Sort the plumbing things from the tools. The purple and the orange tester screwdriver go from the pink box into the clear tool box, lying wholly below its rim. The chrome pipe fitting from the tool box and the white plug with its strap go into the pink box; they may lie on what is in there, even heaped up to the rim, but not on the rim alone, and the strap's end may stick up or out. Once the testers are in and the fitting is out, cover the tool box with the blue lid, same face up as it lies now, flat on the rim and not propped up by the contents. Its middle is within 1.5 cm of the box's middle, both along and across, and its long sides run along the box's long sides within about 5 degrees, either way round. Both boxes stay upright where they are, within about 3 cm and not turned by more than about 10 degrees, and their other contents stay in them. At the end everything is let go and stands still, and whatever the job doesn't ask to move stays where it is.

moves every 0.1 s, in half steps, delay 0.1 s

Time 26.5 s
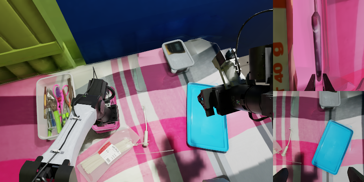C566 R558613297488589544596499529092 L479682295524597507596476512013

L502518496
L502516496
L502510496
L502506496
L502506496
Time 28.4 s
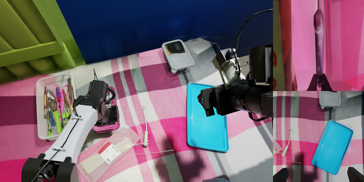C566 R558613297488589544596499529092 L479685295524597507596476512009

L501502498498500499492
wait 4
L501472507508500497492
L501440516517500497492
L500404524518500500492
L501366531520498501492
L492328549522494506492
L490348557527494504492
L482346556524492509492
L452378541515492514492
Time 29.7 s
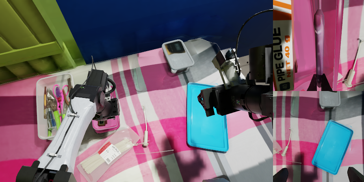C566 R558613297488589544596499529092 L480668297523597504596477514009

L427396552518490518492
L427438543515492516492
L408466531509492518492
L399474530509494518492
L388472531511494519492
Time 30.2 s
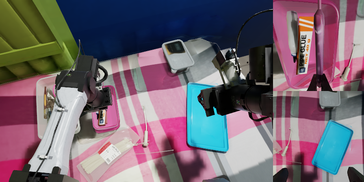C566 R558613297488589544596499529092 L471660303517598507597482519009

L410468526512498517492
L411466524512498517492
L407468524512498517492
L394470527511498519492
L408470521510498516492
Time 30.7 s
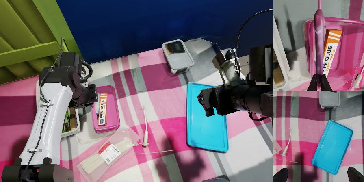C566 R558613297488589544596499529092 L456661307511599508597487522009

L408470521509498518492
L406468522509498518492
L392468526508498520492
L407468518509498518492
L410480517507498517492
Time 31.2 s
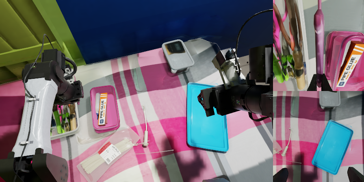C566 R558613297488589544596499529092 L441662310506600508596492526009

L410488517507498519492
L420490515505498518492
L430510507498498513492
L444518506496500509492
L455518505495502506492
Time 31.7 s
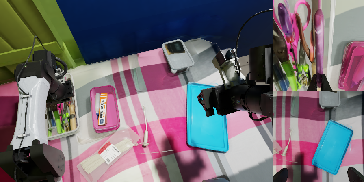C566 R558613297488589544596499529092 L432669312503600504596496527009

L461514503497502507492
L464504505500500509492
L466494506503500508492
L467498504503500508492
L468498502503500508492
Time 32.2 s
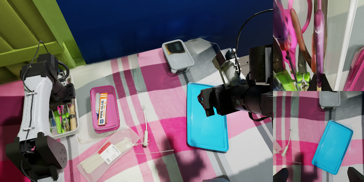C566 R558613297488589544596499529092 L432676312504600498596497527009

L468504502501500507492
L468510502501500507492
L468516502501500507492
L469522501499500506492
L470528499498500508492
L470526497497500507492
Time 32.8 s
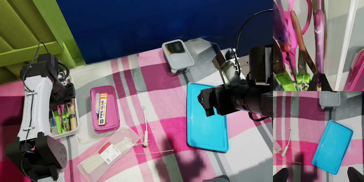C566 R558613297488589544596499529092 L432676312504600499596497527009

L469526496497500507492
L469526496497500507492
L470526497497500507492
L470526497497500507492
L469526496497500507492
L469526496497500507492
L469526496497500507492
L469526496497500507492
R482522491494504499492 L479516497498500504492
R463546485487508498492 L487508498
R457558479483512499500 L494502499500500500492
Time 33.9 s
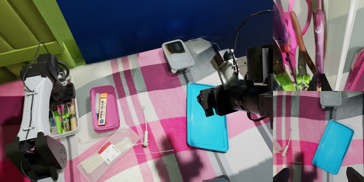C566 R555616296487590541595500530085 L432676313504600499596497527009

R458560478481518498492 L490502498500500500514
R459558478484522497492 L487502498499500502509
R461558479484522497500 L487502498501500503506
R461562479482524496491 L485470504509500504500
R458564480482524496491 L483438507515500505500
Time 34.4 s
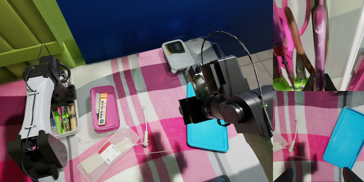C566 R544628290490595529597503525073 L432680312505600497596496527018

R459566483480522495500 L481418507519500507500
R459568483480524495491 L470412503520498509500
R456568481480522495492 L458404500520496509500
R456566481482522496500 L451400496519494511500
R457568479480522495491 L435402493518494513505
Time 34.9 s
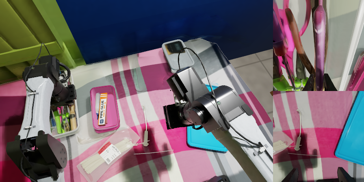C566 R534641286494598516599503516061 L431678312504600498596496527018

R455568479480522495491 L423406490517492515505
R455568479480520495500 L420410491516492517500
R454568476480520495492 L417410487516494518500
R452568475479520497492 L418412490516494518500
R455564474479518497500 L423414490516496518500
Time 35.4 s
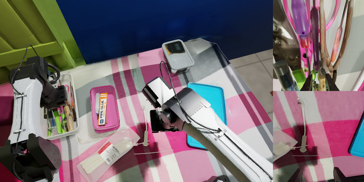C566 R524654283499600505600501506045 L422675308503600497595498532022

R468546478483514499500 L436418496516498518500
R474538481487512500491 L444424493514498518507
R475536483489512499491 L447426495514498518507
R475538482487510498500 L445428494513498515500
R480536482486508496500 L445426494513498515500
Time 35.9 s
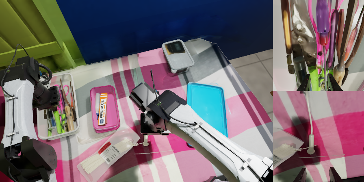C566 R518661280499600497600501500037 L417673307501600497594500534028

R485530486490508498500 L448430497513498515500
R485524489492506498500 L454442494511498514500
R486522487492506498500 L456450495509498513500
R488522488492504498500 L458454491507498512500
R487522490492504498500 L457454493507498512500
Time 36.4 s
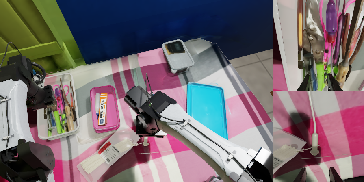C566 R515665279500600493600500497037 L413669306499600499593501536028

R489520490494504499500 L459454494507498512500
R491516491494502499500 L462456495507500512500
R495512491 L465464494507500512500
R497510492 L467466495506500512500
R499510493 L469466490504500511500
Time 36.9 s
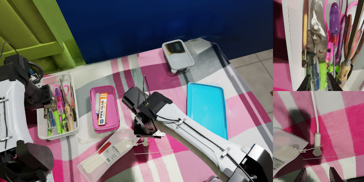C566 R514666278499600491600500496037 L412668306498600500593502536028

R498510495 L469464492506500512500
R498510495 L473466496506500510500
R500508496 L482466496506500507500
R500506496 L493466501506500505500
R501504498 L497470505507500503500
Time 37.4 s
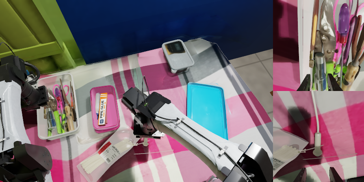C566 R514667278500599490600500495037 L408667305494600500593505536028

L501476503505500503500
L501484503
L502492501
hold
L502504501
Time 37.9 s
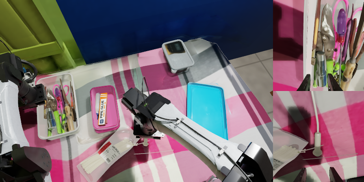C566 R514667277500599490600499495037 L408663306493600503593506536028

L502504501
L502504501
L502504501
L502504501
L502504501
L502504501
L500506500
L500506500
L500506500
L500506500
L500508500
L502508501
R499528497 L503508499
R500552496500502500500 L501508498
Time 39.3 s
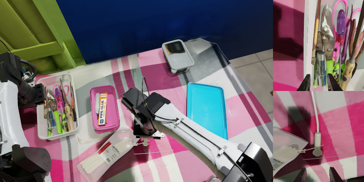C566 R513668278500600490600500495037 L408663306493600503593506536028

R504548491 L502508496
R504542491 L502508496
R498536495 L502508496
R498536495 L502508496
R501528494 L502506496
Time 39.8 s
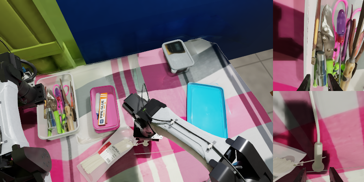C566 R513679277500600490600500495037 L408663306493600503593506536028

R502522496 L502506496
R499518497
R501518498
R501516498
R499516497
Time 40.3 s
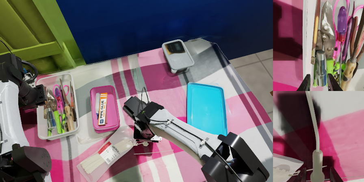C566 R514683277500599490600499494037 L408664305493600502593506536028

R499516497
R499512497
R501506498
hold
hold
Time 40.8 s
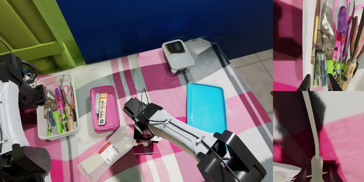C566 R514685277500599490600499494037 L408664305493600501593506536028

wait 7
R498500499500500500464
R498500499500500500464
R500500500500500500487
R500500500500500500487
R500500500500500500487
hold
hold
hold
hold
R493470506509500509490
R488440512518500518490
R482408518525500523490
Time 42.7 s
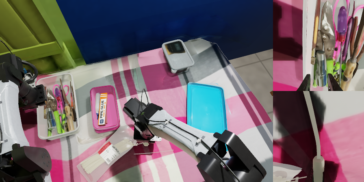C566 R514685276499600491600500494014 L408664305493600501593506536028

R478386523531500528490
R479378521527498517490
R480368519523494507490
R460380538524492500490
R444394557529492499490
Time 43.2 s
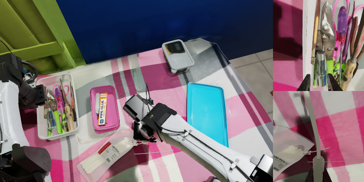C566 R510664278491600502600509498014 L408664305493600502593506536028

R433432566529494496490
R433468566522496491490
R438486561518498491490
R438486561519498493490
R435482562520496494490
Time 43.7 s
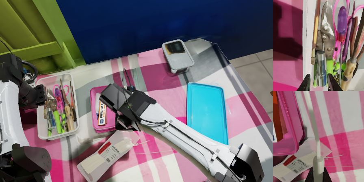C566 R495659288494599511600506504014 L408664305493600502593506536028

R436482560520496494490
R454482549518498495490
R463482545515498496490
R467480542515500496490
R465480541514498498490
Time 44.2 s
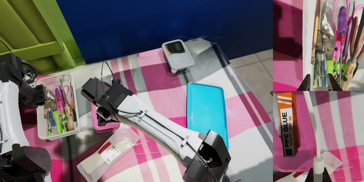C566 R485659295496599516600502507014 L408664305493600502593506536028

R471484533512498497490
R477482529512498497490
R481482526512500499490
R483482527512500499490
R483482525510500498490
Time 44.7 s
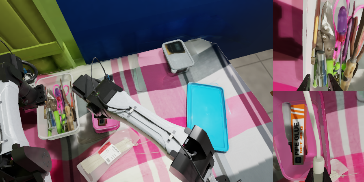C566 R479660299498598519600501508014 L408664305493600502593506536028

R484482524510498498490
R484482524512498499490
R491482520510498498490
R494482517510500498490
R498482514509500500490
